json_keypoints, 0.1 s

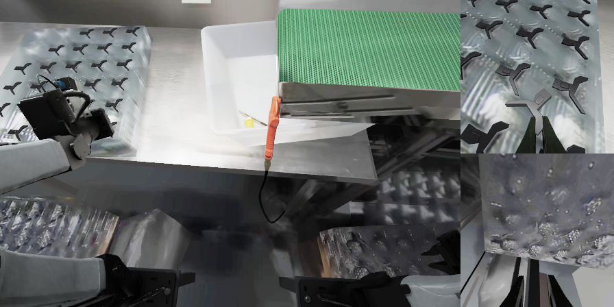R 93 -510 -115, -8 21 -97, -93 -37 0, 26. L 385 383 76, 75 28 -60, 34 -94 0, 9. Camera 49 2 559, 45 4 -89, 5 -100 -2
{"right": {"points": [103.4, -534.7, 2.2, 114.8, -501.3, -114.8, 71.7, -518.6, -114.8]}, "left": {"points": [294.9, 349.9, 147.7, 390.2, 369.5, 76.1, 380.4, 396.4, 76.1]}}

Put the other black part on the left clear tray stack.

{"right": {"points": [103.4, -534.8, 2.2, 114.8, -501.3, -114.9, 71.6, -518.6, -114.8]}, "left": {"points": [295.5, 351.3, 148.7, 388.2, 374.8, 75.3, 380.5, 395.1, 75.3]}}
